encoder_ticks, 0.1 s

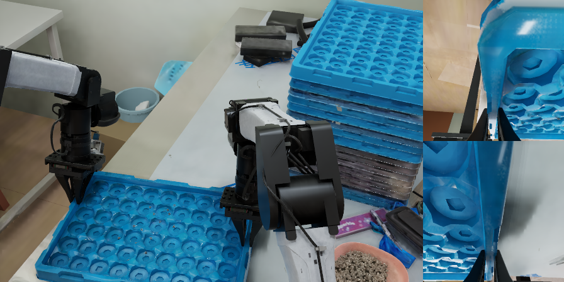R joints 29 138 114 -83 -4 19, 340 -104 29, -28 -6 -96, 17 -99 2, 12. L joints -7 125 91 -76 5 -15, 322 257 30, -34 -3 -94, 16 -99 -2, 12. Camera -246 -252 727, 74 28 -61, 35 -94 0
2382,3620,3350,1109,1997,2262,12,1970,3468,3079,1188,2101,1872,12

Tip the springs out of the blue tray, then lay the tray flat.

2382,3606,3369,1086,1994,2263,0,1970,3447,3091,1163,2104,1868,0
